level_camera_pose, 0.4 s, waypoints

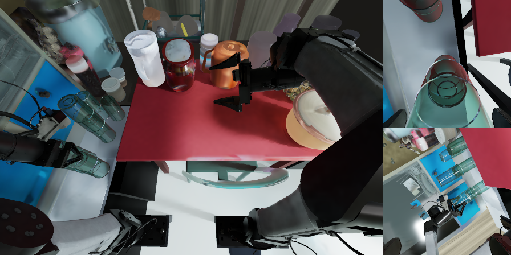R 63 286 300, -93 32 17, 21 85 -47, 92. L -390 413 147, 6 98 21, 99 -3 -15, 91. Camera 553, -1 86 50, 100 1 0
R516571325407532517521585453092 L403603287506598521599497485091

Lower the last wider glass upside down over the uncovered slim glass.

R516571325407532516521585452092 L402599286505598520599498485092
